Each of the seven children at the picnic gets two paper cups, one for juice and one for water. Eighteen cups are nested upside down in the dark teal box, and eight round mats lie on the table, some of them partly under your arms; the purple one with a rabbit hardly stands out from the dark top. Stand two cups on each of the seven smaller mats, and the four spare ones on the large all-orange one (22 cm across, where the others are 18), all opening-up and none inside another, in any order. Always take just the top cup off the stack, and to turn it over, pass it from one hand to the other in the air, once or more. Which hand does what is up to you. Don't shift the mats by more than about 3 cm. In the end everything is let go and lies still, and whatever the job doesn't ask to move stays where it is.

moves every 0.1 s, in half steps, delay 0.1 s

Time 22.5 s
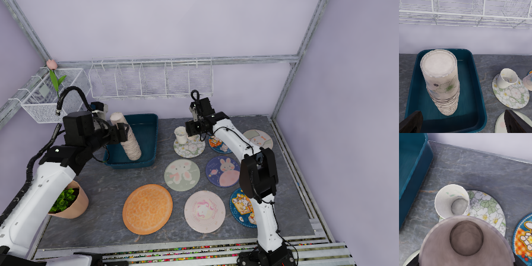C549 R493668401463576553589513544069 L420630371508549587599489497084

R518588497491496472500 L458512544497496520500
R515554487493498482500 L481502523499498512500
R509534484495498488500 L485486513504498508500
R507528484494498492500 L486478507506496504500
R505524484494498492500 L486476507506494504500
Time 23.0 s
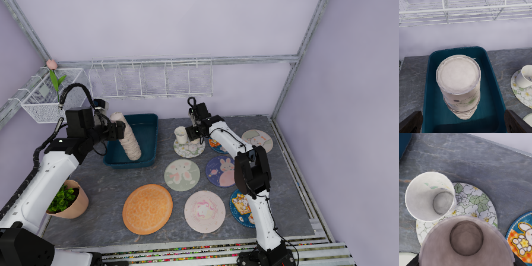C549 R495678403471580552589503545069 L415634377503553585600499497084

R505524484494498492500 L486478505506494502500
R503522484494498492500 L486480505506494502500
R503520486494498494500 L488486505504496502500
R501512488496498496500 L492490504
R499508490 L496494504
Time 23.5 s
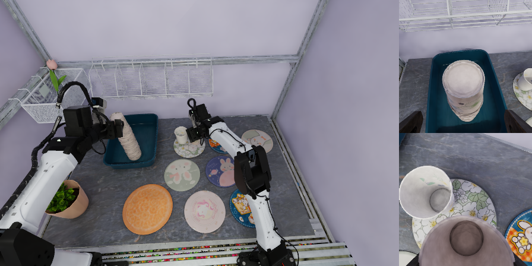C549 R496680402472581551589502546069 L413632377501551586600500499084

R497506490
R496500494
hold
hold
hold
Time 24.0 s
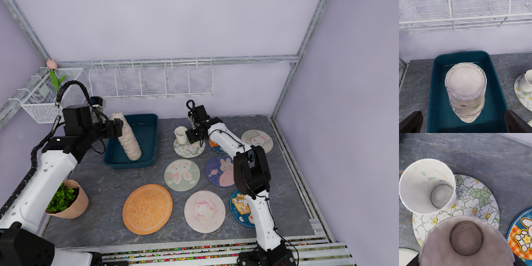C549 R496681401473583549589501546069 L413632378500551586600501499084

R502496502
R502496502
R502496502
R502496502
R502496502
R502496502
R500506506502500502500 L503506524504500500500
R497514510506500502500 L505514550506500500500
R498528508 L507528566
R498534506504500502500 L509534569502500500500
R500524508 L507520552
R497518512504500502500 L506504538
